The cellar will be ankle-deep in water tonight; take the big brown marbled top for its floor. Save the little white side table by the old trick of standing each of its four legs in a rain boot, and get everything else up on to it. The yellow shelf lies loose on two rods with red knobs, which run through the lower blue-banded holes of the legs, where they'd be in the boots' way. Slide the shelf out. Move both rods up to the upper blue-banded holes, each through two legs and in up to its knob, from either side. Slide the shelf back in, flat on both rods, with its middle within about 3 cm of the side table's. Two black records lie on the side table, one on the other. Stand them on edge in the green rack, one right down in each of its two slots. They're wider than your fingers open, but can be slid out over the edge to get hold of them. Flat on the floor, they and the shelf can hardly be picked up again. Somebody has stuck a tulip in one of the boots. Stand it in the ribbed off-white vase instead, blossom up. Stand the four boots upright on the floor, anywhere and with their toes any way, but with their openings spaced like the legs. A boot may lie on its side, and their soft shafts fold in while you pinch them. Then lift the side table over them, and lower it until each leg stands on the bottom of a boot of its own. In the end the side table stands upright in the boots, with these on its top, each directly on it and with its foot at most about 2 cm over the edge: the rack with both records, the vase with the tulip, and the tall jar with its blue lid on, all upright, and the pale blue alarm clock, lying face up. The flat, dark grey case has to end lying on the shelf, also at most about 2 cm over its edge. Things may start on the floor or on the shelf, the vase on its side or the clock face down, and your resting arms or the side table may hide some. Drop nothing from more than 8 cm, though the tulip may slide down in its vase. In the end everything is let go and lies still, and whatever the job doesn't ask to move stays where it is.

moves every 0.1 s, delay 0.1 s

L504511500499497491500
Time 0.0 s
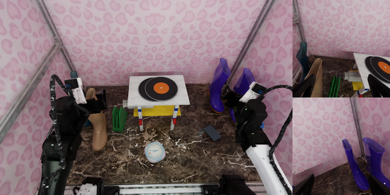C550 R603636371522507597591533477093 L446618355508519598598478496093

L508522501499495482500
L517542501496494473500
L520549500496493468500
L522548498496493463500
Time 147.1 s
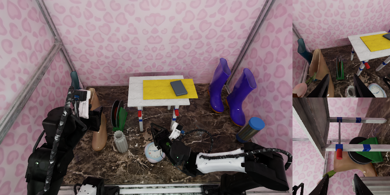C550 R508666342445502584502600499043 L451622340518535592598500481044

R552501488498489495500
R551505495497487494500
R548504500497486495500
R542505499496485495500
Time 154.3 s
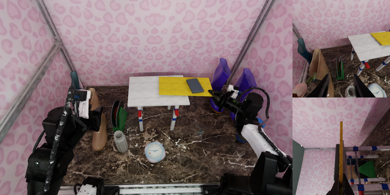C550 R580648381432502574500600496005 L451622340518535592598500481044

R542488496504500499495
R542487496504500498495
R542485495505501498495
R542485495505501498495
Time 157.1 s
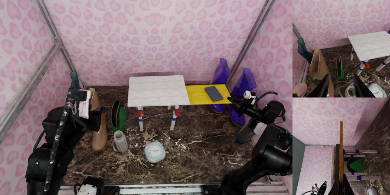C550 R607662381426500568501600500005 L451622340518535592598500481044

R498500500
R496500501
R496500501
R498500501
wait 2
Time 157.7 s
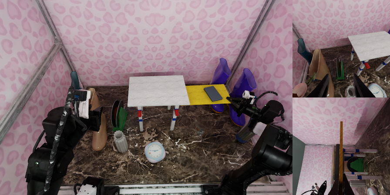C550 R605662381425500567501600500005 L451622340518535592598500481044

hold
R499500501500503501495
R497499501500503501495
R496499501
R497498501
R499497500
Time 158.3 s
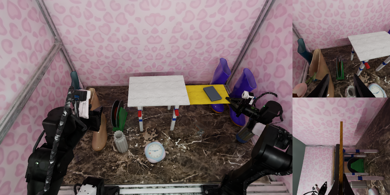C550 R605662381426500567499600499005 L451622340518535592598500481044

R500498499
R500498499
R500498499
R500497499
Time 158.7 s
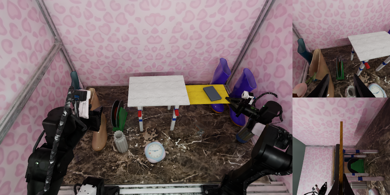C550 R605663381427500568499600499005 L451622340518535592598500481044

R500497499
R500497499
hold
hold
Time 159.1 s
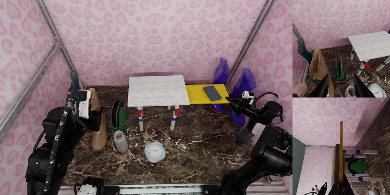C550 R605662381427500568500600500005 L451622340518535592598500481044

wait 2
R498500500
R496500501
R496500501
R497500501
hold
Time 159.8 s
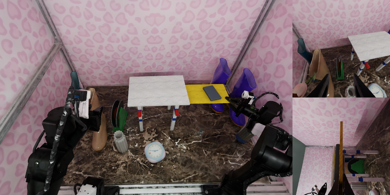C550 R604662381427500569500600500005 L451622340518535592598500481044

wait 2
R495501500
R492501501
R488501501
R488500501
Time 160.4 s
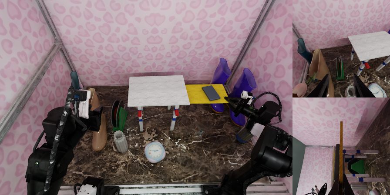C550 R602662381427500569500600500005 L451622340518535592598500481044

R486501501
R484502501
R482502502
R482502502
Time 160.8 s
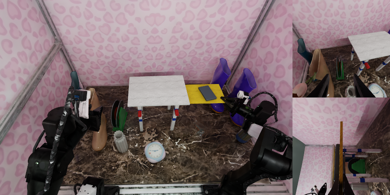C550 R597662381427500568499600500005 L451622340518535592598500481044

R478502503500502500495
R473502503
R469502502
R468500502501503499495
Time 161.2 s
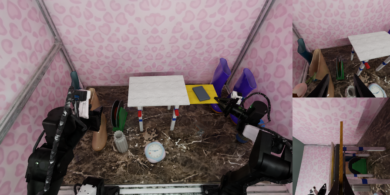C550 R588662381426500568499600499005 L451622340518535592598500481044

R469500503501504499495
R470500504501504499495
R470500504501504499495
R471500504501503499495
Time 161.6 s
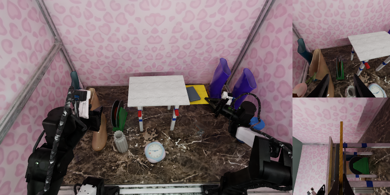C550 R576662381426500568499600499005 L451622340518535592598500481044

R472500503501503499495
R473499502502502499495
R477498502502502499495
R481497502503502499495
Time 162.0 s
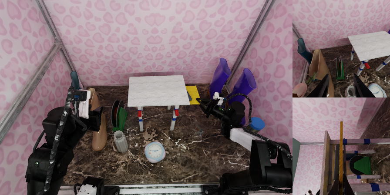C550 R565663380426501567498600497005 L451622340518535592598500481044

R483496501503501499495
R483496500503500499495
R488495500504500499495
R494495500504500498495
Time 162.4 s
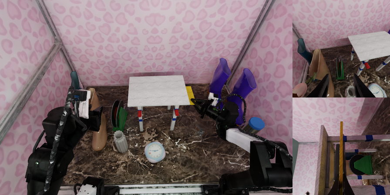C550 R558664380426501567498600496005 L451622340518535592598500481044

R500495501504501498495
R501494501504501499495
R500494501504500499495
R500494500504500499495
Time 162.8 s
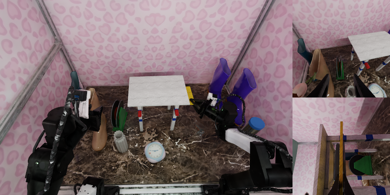C550 R558664380426502568499600496005 L451622340518535592598500481044

R499494500504500499495
R499494500504500499495
R499495500503499500495
R499495500
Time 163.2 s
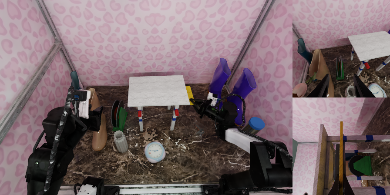C550 R558664380427502568500600497005 L451622340518535592598500481044

R499496500
R499497500
hold
hold
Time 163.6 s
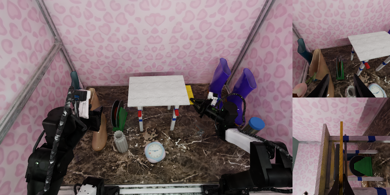C550 R558663380427500568500600500005 L451622340518535592598500481044

hold
hold
hold
hold
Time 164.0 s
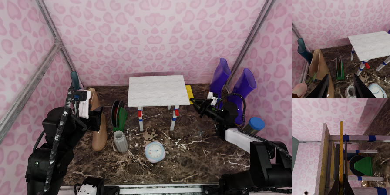C550 R558662380426500567500600500005 L451622340518535592598500481044

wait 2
R498500502500501500495
R495500502
R492500502
R491500502
R491500503
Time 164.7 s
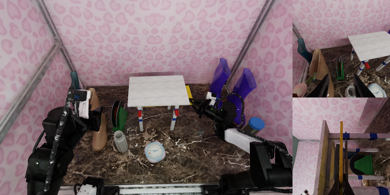C550 R555662380425500566500600500005 L451622340518535592598500481044

R491500503
R494501503
R497501503
R499501503
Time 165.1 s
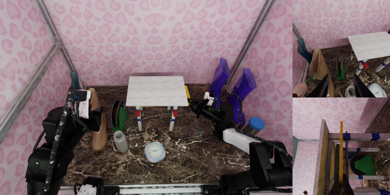C550 R553662380425500567500600500005 L451622340518535592598500481044

R499501502
R499501502
R500501502
R501501502
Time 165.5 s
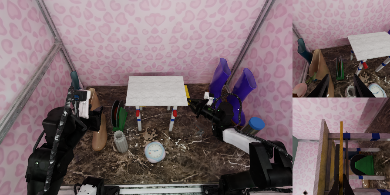C550 R552662380426500567500600500005 L451622340518535592598500481044

R501501502
R501501502
R501501502
R502501502
R502501502
R501501502
R505501501
R509502500
R513502499499503500495
R513502498499503500495
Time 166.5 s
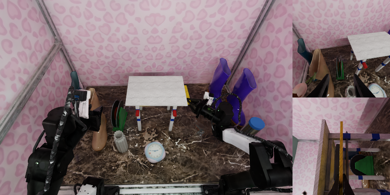C550 R552662380426500567500600500005 L451622340518535592598500481044

R514502496499505500495
R512501495499506500495
R507501493499505500495
R503502493500503500495
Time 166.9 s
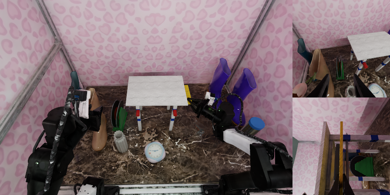C550 R554662380428500569500600500005 L451622340518535592598500481044

R501504494
R503505495
R503505495
R503504495
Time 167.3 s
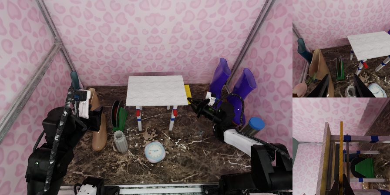C550 R554661380429500570501600501005 L451622340518535592598500481044

R503505495
R503505495
R503503495
R501499496
R500496496
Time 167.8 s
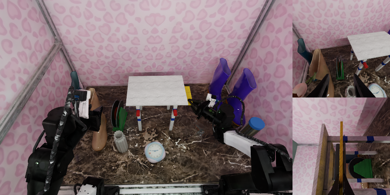C550 R555663380431501572501600499005 L451622340518535592598500481044

R498496496
R498498497
R497499497
R498500498
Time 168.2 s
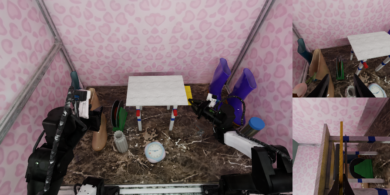C550 R555662379431500572501600500005 L451622340518535592598500481044

R498500498
hold
hold
hold
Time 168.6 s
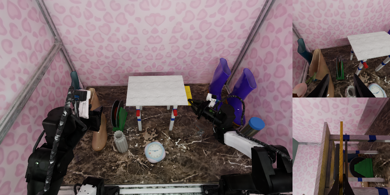C550 R555662379430500571501600501005 L451622340518535592598500481044

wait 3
R498500501
R496500502
R494501502
R492500503
R490500503
